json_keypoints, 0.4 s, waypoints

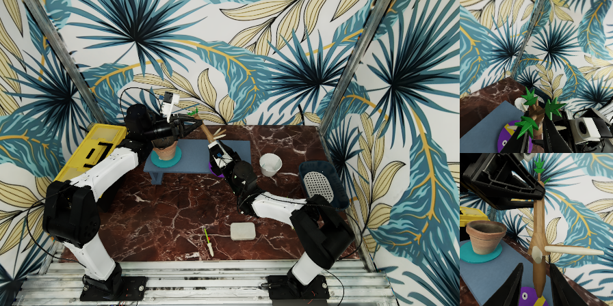R 402 -24 269, 88 47 9, 42 -83 36, 39. L 436 33 357, 27 -96 3, -86 -23 46, 16. Camera -115 -56 882, 62 -2 -78, -1 -100 2
{"right": {"points": [296.4, -80.8, 258.7, 389.2, 0.8, 258.6, 413.8, -48.7, 280.0]}, "left": {"points": [403.4, 148.6, 352.8, 421.1, 29.2, 364.8, 451.6, 37.4, 348.4]}}

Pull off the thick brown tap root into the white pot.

{"right": {"points": [299.7, -81.3, 262.9, 400.6, -16.1, 270.7, 408.9, -32.9, 277.8]}, "left": {"points": [404.4, 148.7, 351.9, 428.9, 31.0, 360.1, 446.0, 35.7, 350.8]}}
